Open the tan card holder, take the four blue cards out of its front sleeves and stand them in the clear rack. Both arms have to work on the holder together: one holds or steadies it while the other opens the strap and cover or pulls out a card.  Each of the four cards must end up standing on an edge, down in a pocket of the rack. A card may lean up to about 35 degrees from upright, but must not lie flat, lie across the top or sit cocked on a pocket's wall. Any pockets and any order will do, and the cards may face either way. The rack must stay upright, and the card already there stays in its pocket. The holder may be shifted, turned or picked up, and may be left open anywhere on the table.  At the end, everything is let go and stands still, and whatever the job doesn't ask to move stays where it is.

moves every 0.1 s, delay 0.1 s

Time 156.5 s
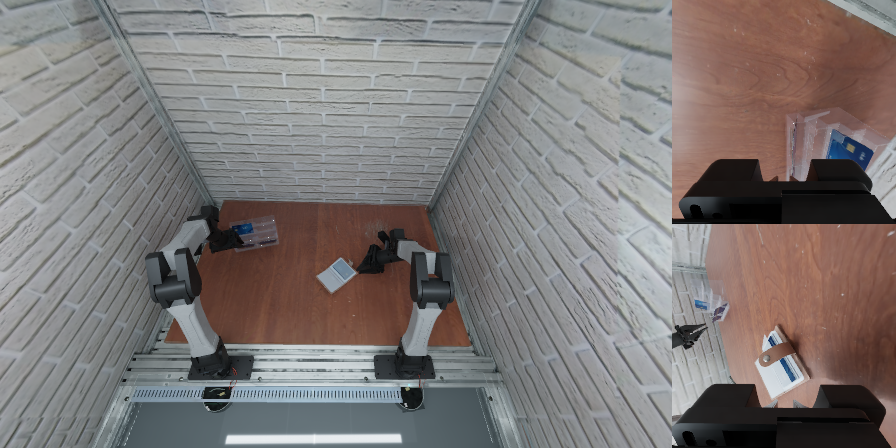C551 R528718363425564516563577486019 L408710388510596528479475594014

R504504506 L538481491515513498500
R502505506499501500500 L544480484516515498500
R502504507 L535479489514513498500
R501503507 L536478492516513498500
R499502509501500499500 L537480491516513497500
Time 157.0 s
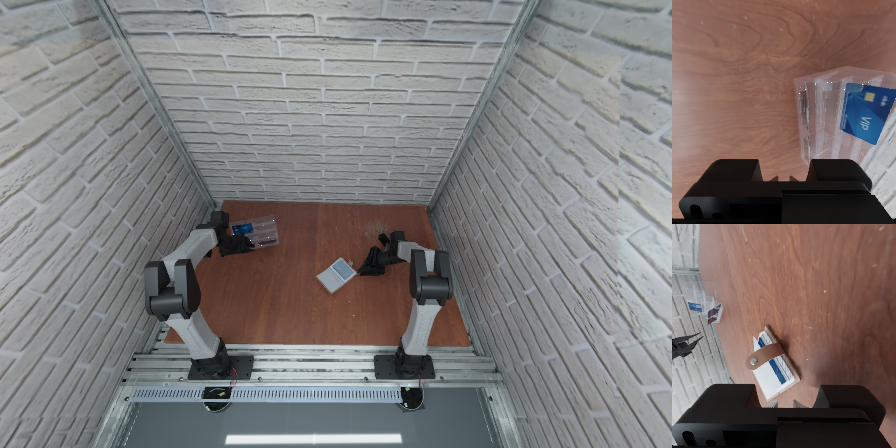C551 R528722362425565514562576483019 L420707383514592536491465593014

R498502509 L544482483516515497500
R499501510 L549482480516517497500
R500498511 L550482481518517497500
R500496512504500499500 L548482482518517496500
R500495512504500499500 L547485482518516496500
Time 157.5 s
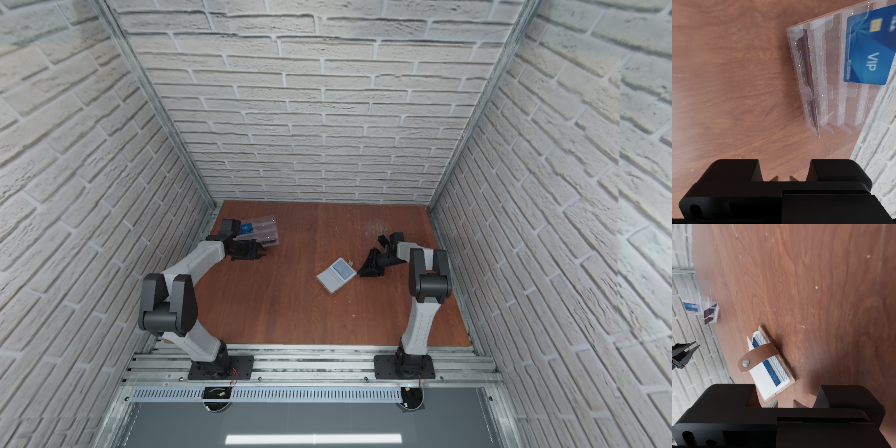C551 R528723362425565513562576481019 L436705375523586545506453588014

R500495512504500499500 L546485483518516496500
R500495512504500499500 L546486482518516496500
R500495511504500499500 L546487482517516496500
R500497508 L546488481518516496500
R500499504 L545489481517516496500
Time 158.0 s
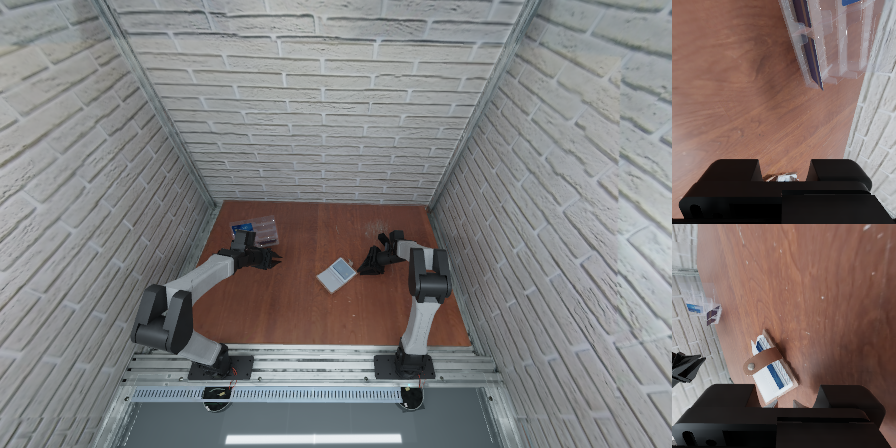C551 R528722364425565514562576483019 L453705368534579551520441578014

R501501502 L545490480517516496500
R501501502 L544490481518515496500
R501501502 L543491480518515496500
R501501502 L542492480518514496500
R501501502 L541493482518514496500
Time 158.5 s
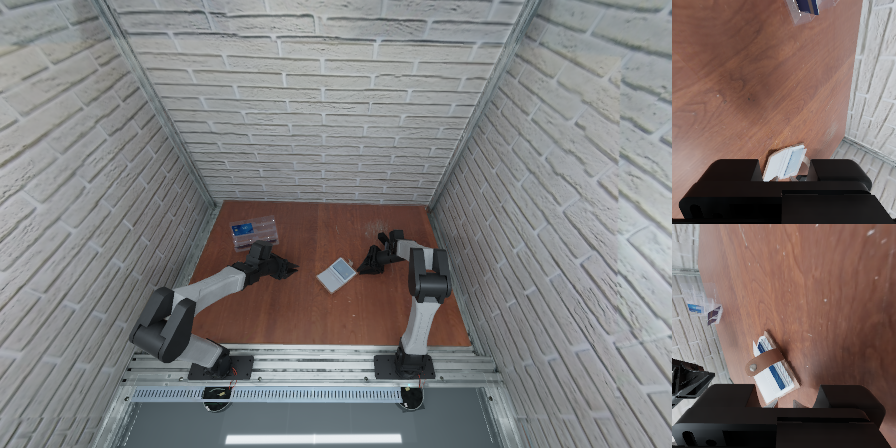C551 R528722365425565514562576484019 L471706359548571552533430564014

L538493484518512497500
L527494490515509498500
L521498492513507498500
L517503493511505499500
L516508490509505500500
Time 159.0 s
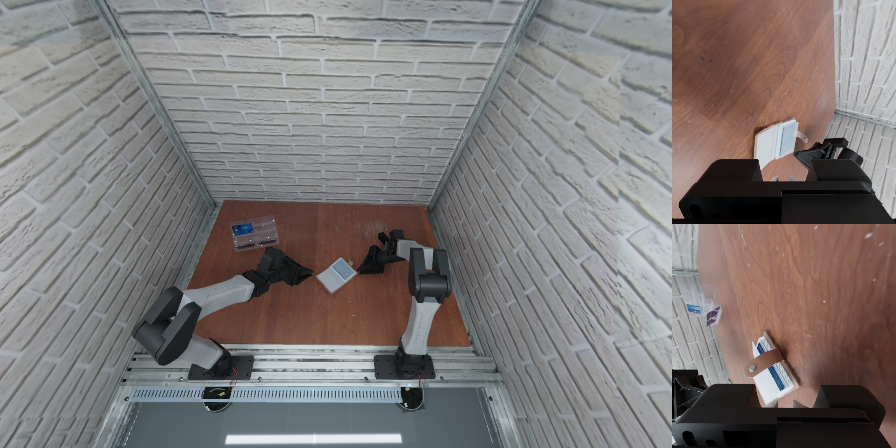C551 R528722365425565515563576484019 L483704354558560555537420548014

L515508489507505501500
L511506491507504500500
L508504493506503500500
L507505493506503500500
L507506492505503501500
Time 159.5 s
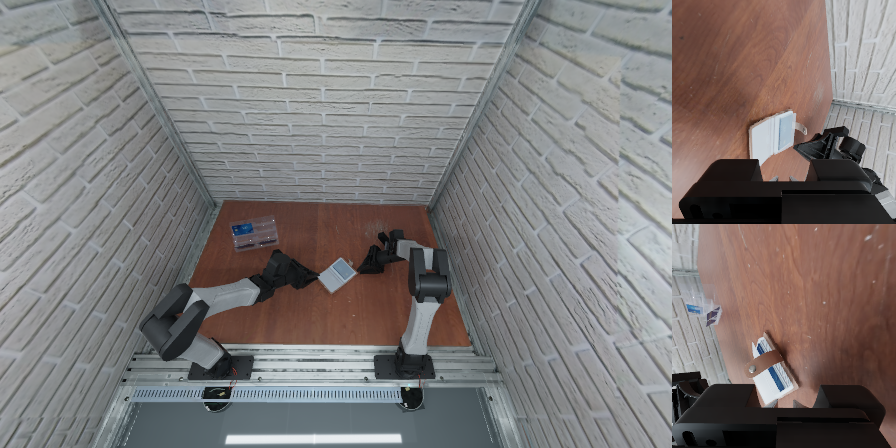C551 R528722365426565515563576484019 L488706352561557555539418541014

L506507492505503501500
L506507491504503501500
L503507493504502501500
L501506494503502501500
L498505495
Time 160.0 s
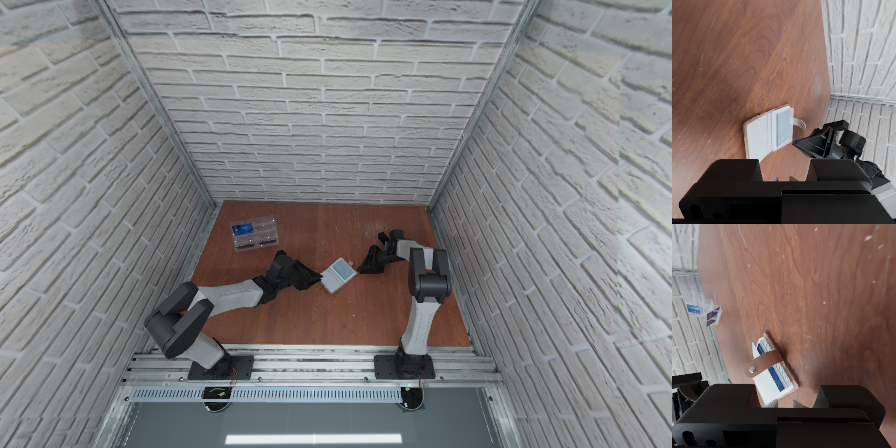C551 R528722365426565515563576484019 L491706351563555555540416538014

L498505495
L498505494
L498506494
L498505495
L499502497
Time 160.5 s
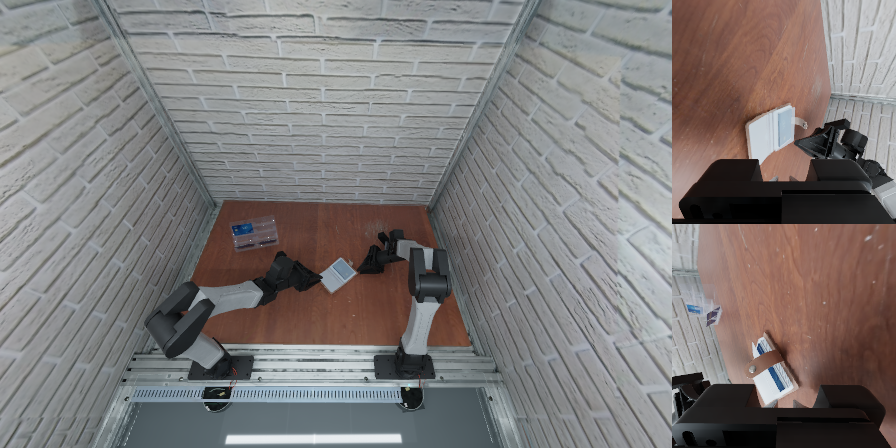C551 R528722365426565515563576484019 L490708350563555555541417537014

hold
L501497500
L500498500
hold
hold
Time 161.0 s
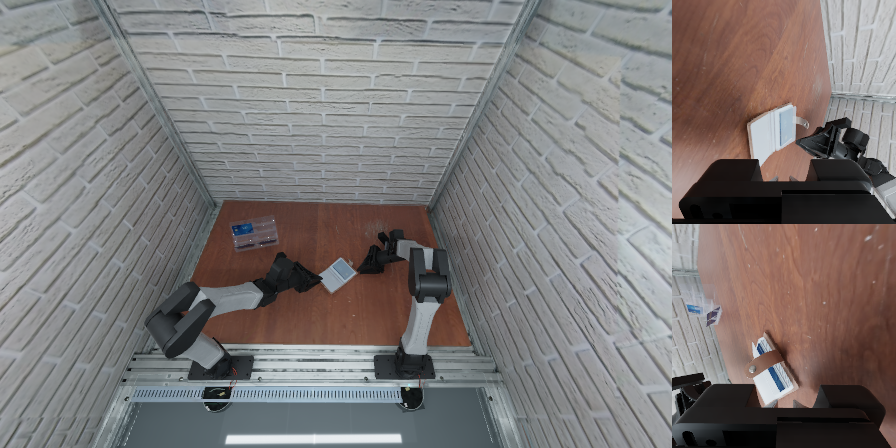C551 R528722365426565515563576484019 L491708349563555555541416536014

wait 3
R496499501500499500500
R493498502501498500500
R489497503501497500500
R487498502501496500500
R487499501501496500500
R489500499500497500500
R492501498
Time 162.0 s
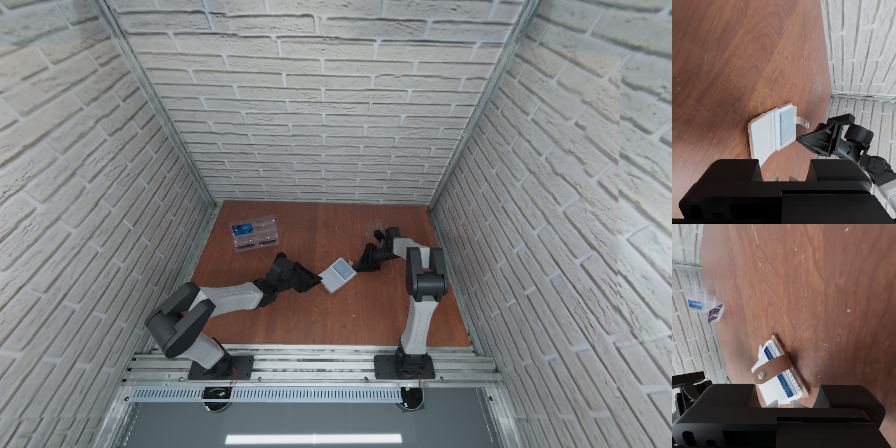C551 R524721366425565513564576489019 L491708349563555555541416536014

R492501499500498500500
R491502500500497500500
R490502500
R492501500
R496500499
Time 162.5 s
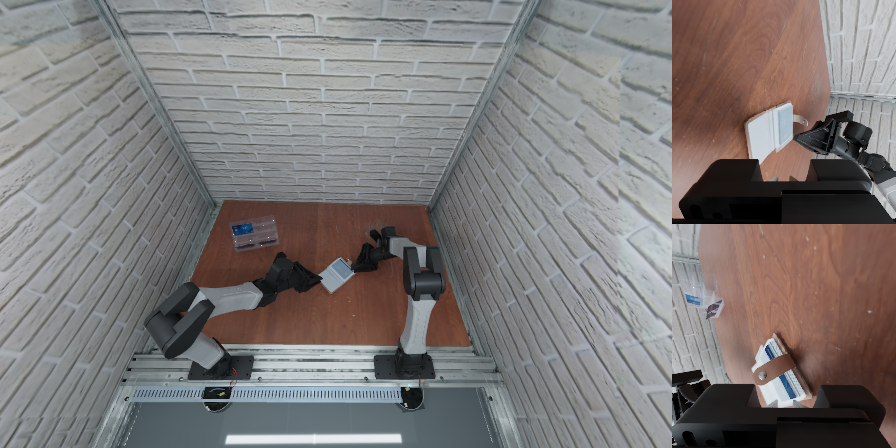C551 R522722366425565511564576491019 L491708349563554555541416535014

R498500500
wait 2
R502500501
R505500501499502500500
R505500501
R507500501
R509500501499503500500
R511501502499504500500
R512502502498504501500
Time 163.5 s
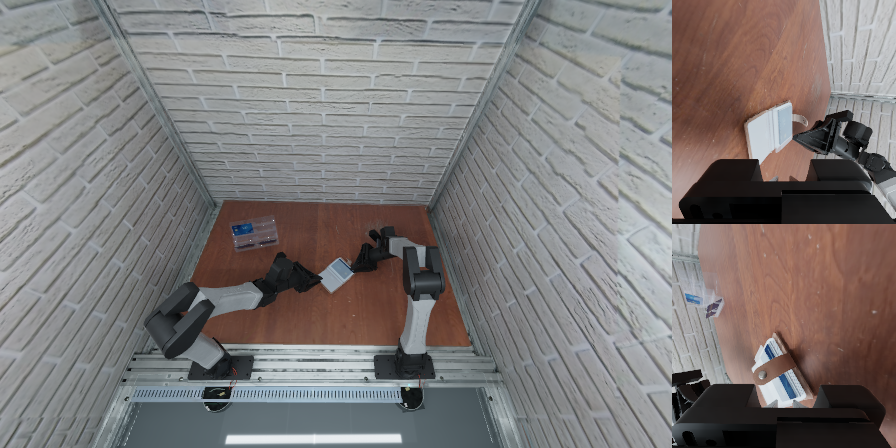C551 R522722367425565511564576490019 L491708349563554555541416535014

R509502501498503500500
R506502499
R503501498
R503501498
R503501498
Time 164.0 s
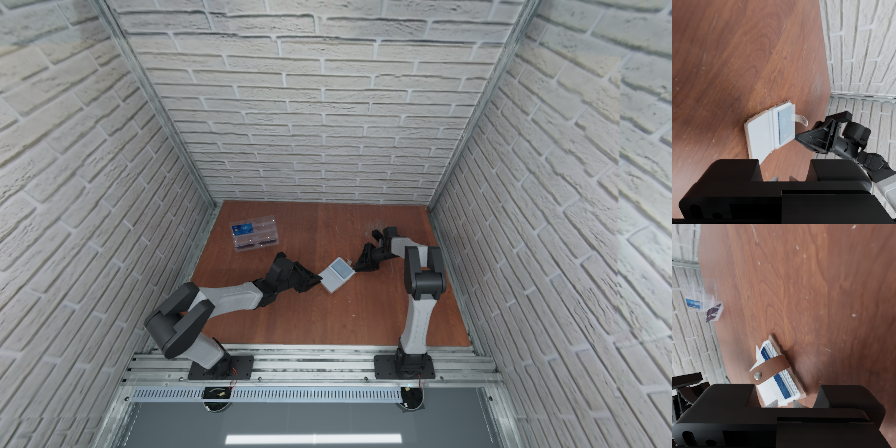C551 R524722367425565513564576489019 L491708349563554555541416535014

R503501498
R503501498
R503501498
R502501498
R501501498
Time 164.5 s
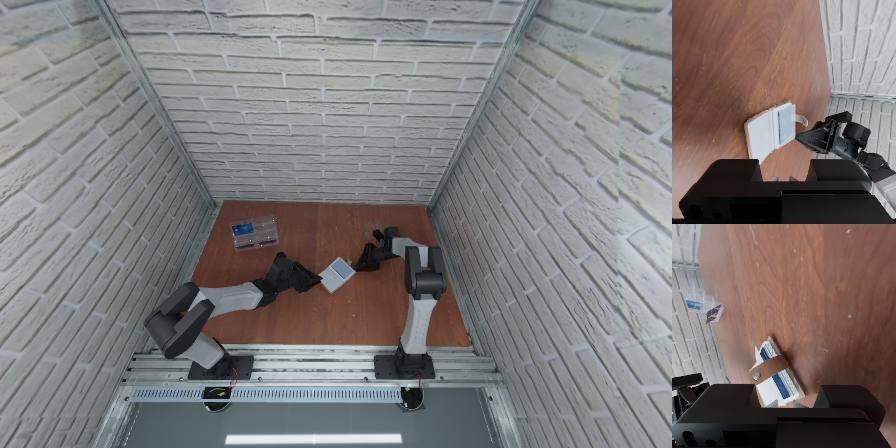C551 R525722368425565513564576488019 L491708349563554555541416535014

R500501497
R500501497
R500500497
R500500497
R497500498
R495500498500499501500
R492500499500498501500
R491500499500497500500
R490500500501497500500
R488499500501496501500
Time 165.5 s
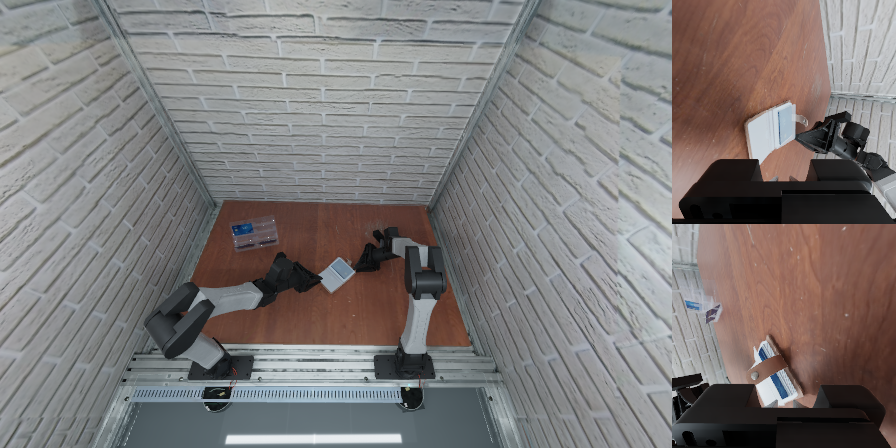C551 R524723367425565512564576488019 L491708349563554555541416536014

R487497501502496501500
R487497502502496501500
R490497503502497501500
R491497503502497501500
R492497503502498501500
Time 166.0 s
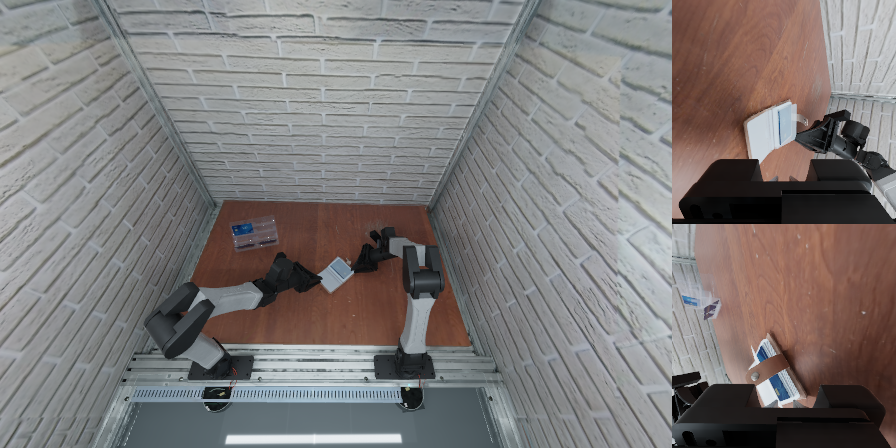C551 R522723366425565510564576489019 L491708349563555555541416536014

R493497503502498501500
R493497503502498501500
R493497503502498501500
R494497503
R496497502
R498498502
R499498502
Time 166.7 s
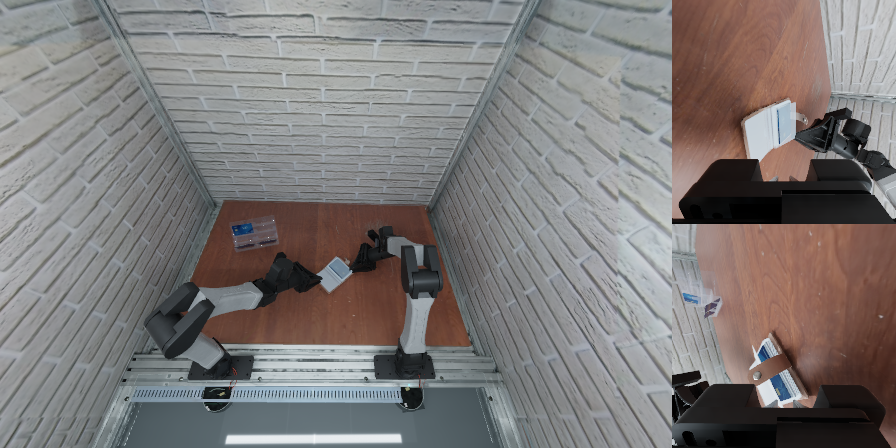C551 R521723367424565509564576491019 L491708349563555555541416536014

R500498502
R500498502
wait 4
R499496500502500500500
R499493500
R495492500503499500500
R492491500504497500500
R488486500506496500500
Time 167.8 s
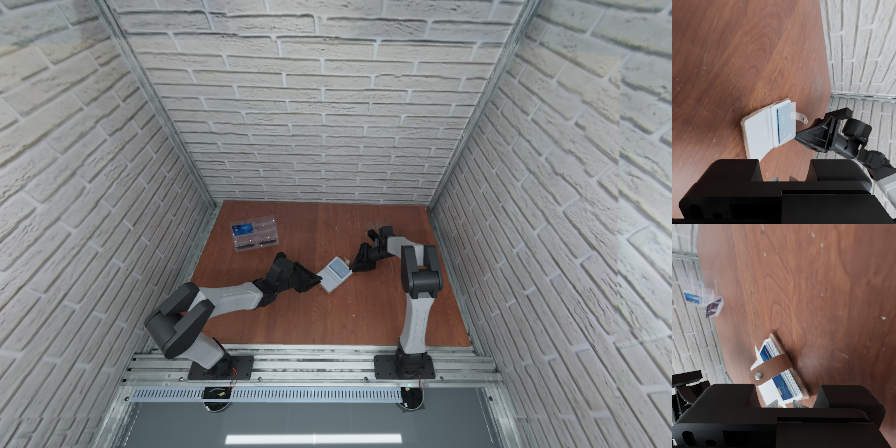C551 R520723367424564509564577491019 L491708349563555555541416536014

R487480501507496500500
R486474499509496500500
R486467498511496501500
R484464493512495501500
R482465487511494501500
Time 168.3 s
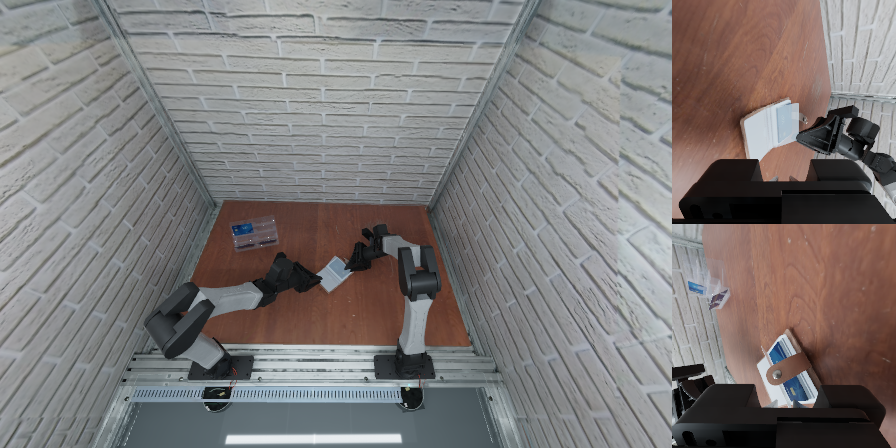C551 R514717365423563508563577500019 L491708349563555555541416536014

R479475480507493501500
R479485474504492500500
R487493477501495500500
R490498478499495499500
R492498482499496499500
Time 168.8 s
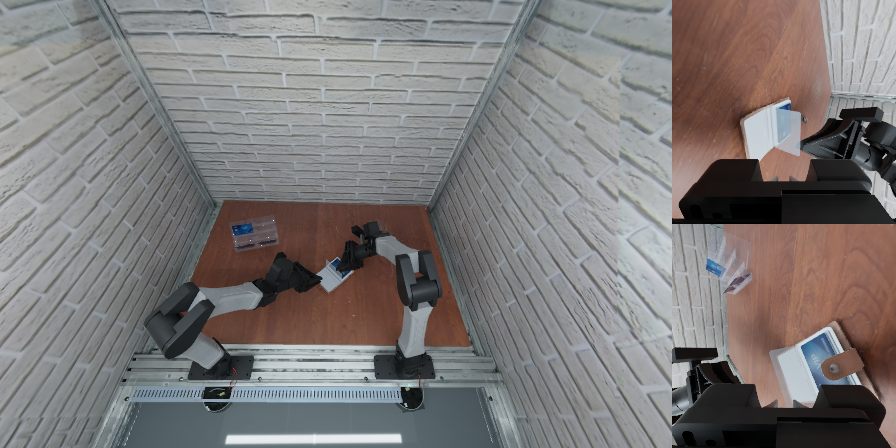C551 R506712360422562503562578511019 L491708349563555555541416536014

R491499482500496499500
R493499483499496499500
R495501484499497499500
R498503486498498499500
R498504486498498498500
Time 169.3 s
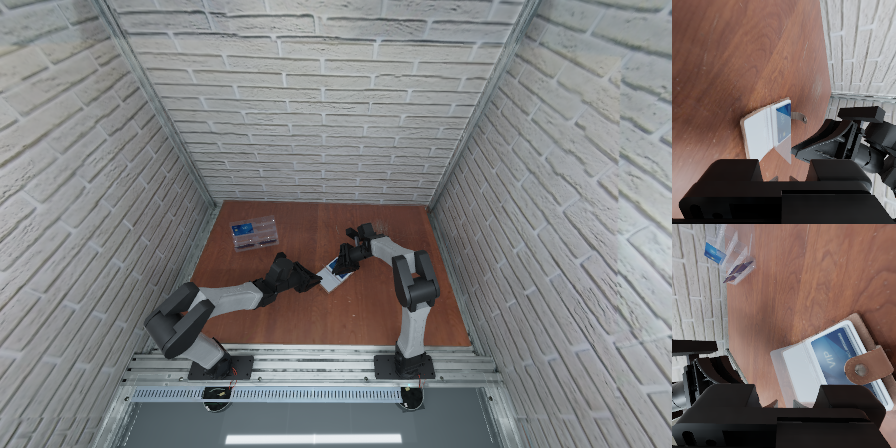C551 R502712357422562500561578513019 L491708349563555555541416536014

R498506486497498498500
R498508485497498498500
R499509486496498498500
R501509488496499498500
R502509489496500498500
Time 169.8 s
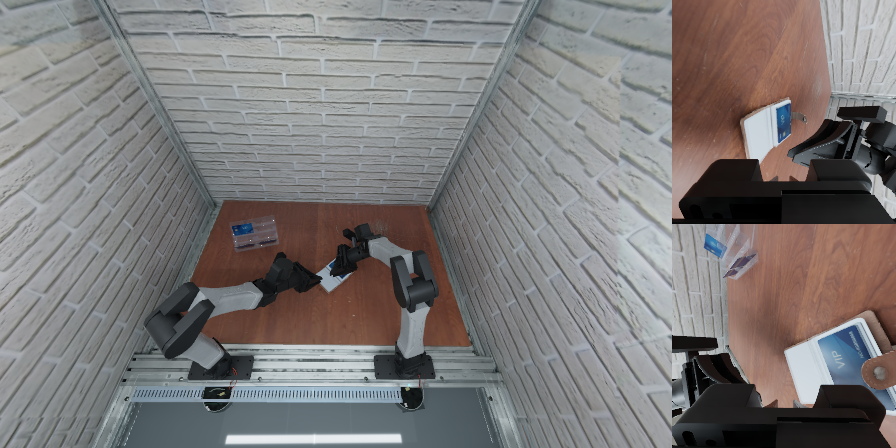C551 R500713355422562498561578515019 L491708349563555555541416536014

R503509489496500498500
R503509490496500498500
R503509490496500498500
R503509490496500498500
R503508491497500498500
R502506493
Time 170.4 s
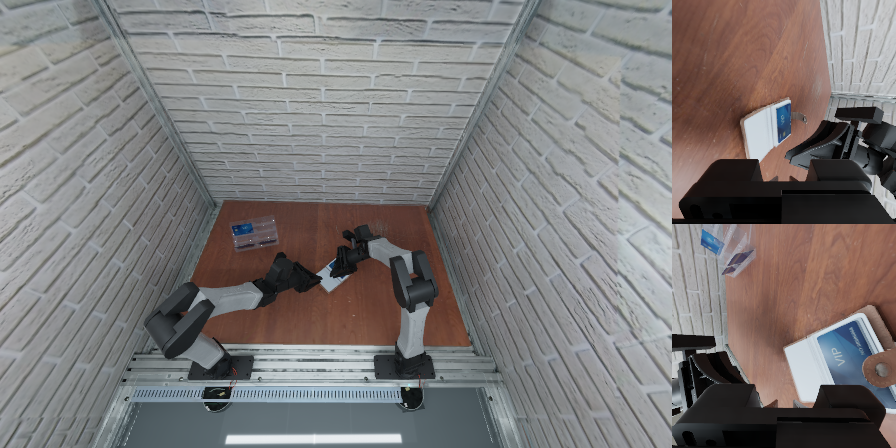C551 R500714353422562496562578513019 L491708349563555555541416536014

R502503497
hold
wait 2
R507496508502503500500
R514492514503505500500
R522493521503508500500
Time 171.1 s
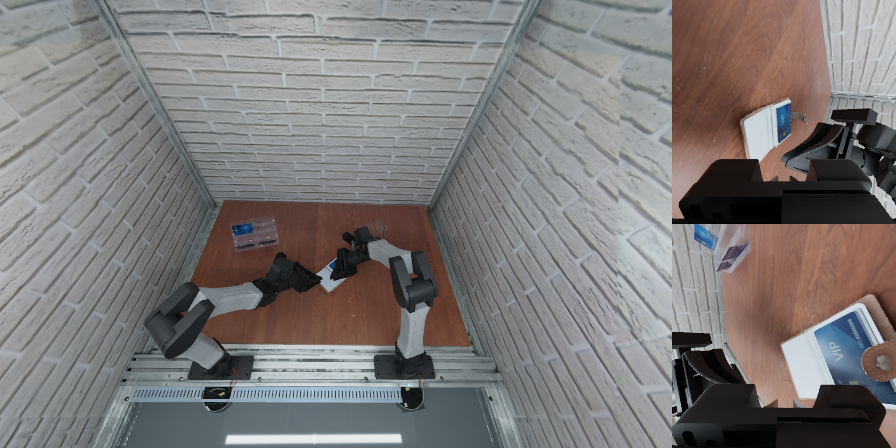C551 R501715352422563495562578512019 L491708349563555555541416536014

R528494527503511500500
R530497529502511500500 L508502512499500501500
R528500529501510500500 L516505525
R519501522501507500500 L518505526
R514503521501505499500 L524507530499500501500
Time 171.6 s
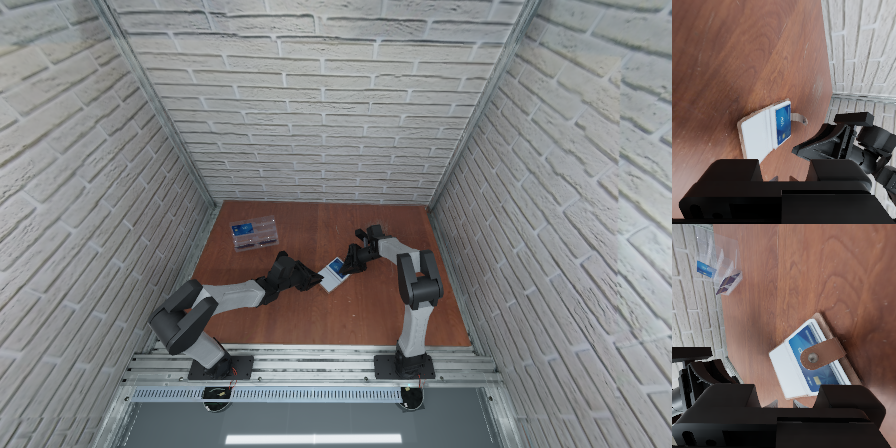C551 R511716360422563505563577503019 L494709353563556555542417536014

R512504520501504499500 L524509531
R510506520501504499500 L529512534
R510507519500504499500 L528514530
R508506516500503499500 L523513524
R506502515 L519512520
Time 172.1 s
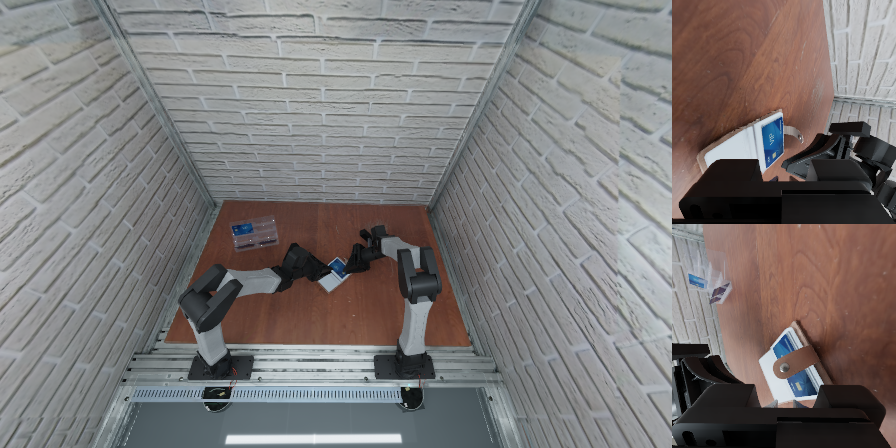C551 R514720363423564505564577498019 L502713364562557554543418537014

R504497514503502500500 L517511517
R504495513503502500500 L517510515
R504495513503502500500 L515509513
R504495513503502500500 L514508511
R504494513503501500500 L513507510
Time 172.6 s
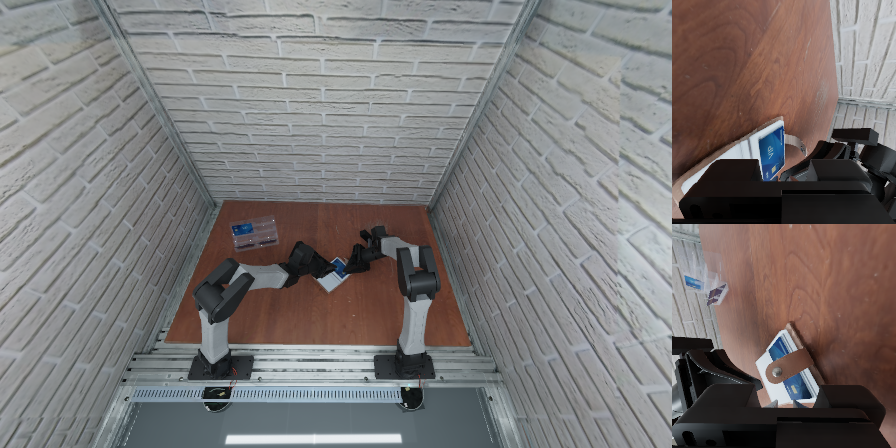C551 R514721364423564505564577497019 L505717367562558553544419538014

R503495510503501500500 L513507510
R502498505 L514507511
L515506511
L514502510503499498500
L513498509503499498500
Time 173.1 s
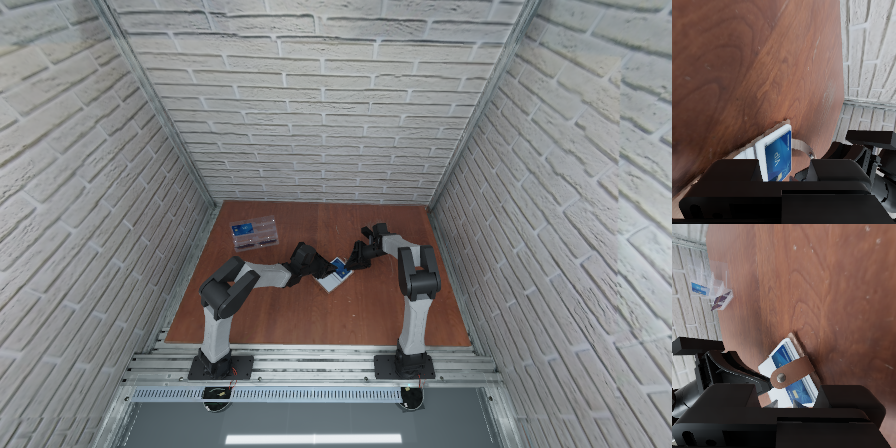C551 R515719367423563508563577499019 L506721368561560552545420540014

L512496509503499497500
L512496510503499497500
L511497509503499498500
L511497509503499498500
L509498507503499498500
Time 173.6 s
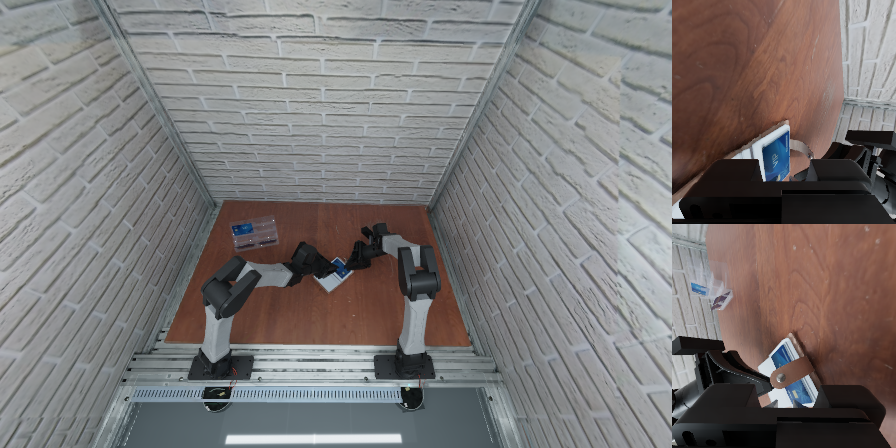C551 R515720367423563508564577499019 L507720369561559553544419539014

L505499504
L502499503
L501499502
hold
hold
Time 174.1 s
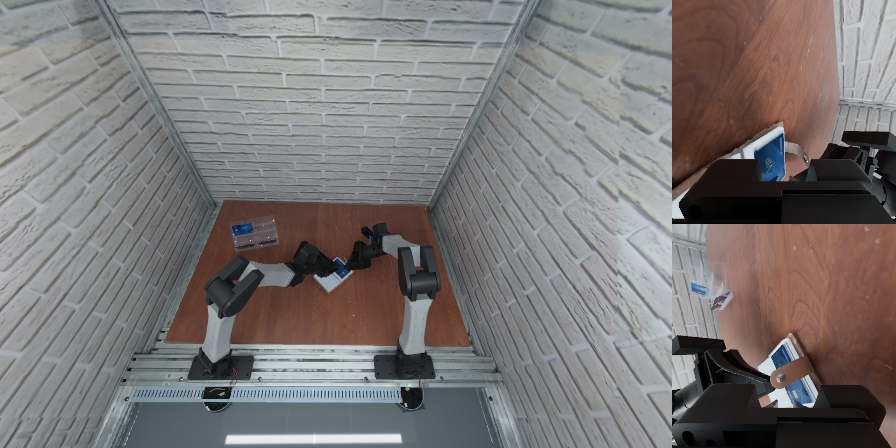C551 R515720367423563508564577499019 L509720370561557554543418538014

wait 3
R501503500499501500500
R503506502
R504508503498502499500 L499504499
R505510505497502499500 L499507498498500501500
R505509507 L498510497
R505507508 L498511497497500502500
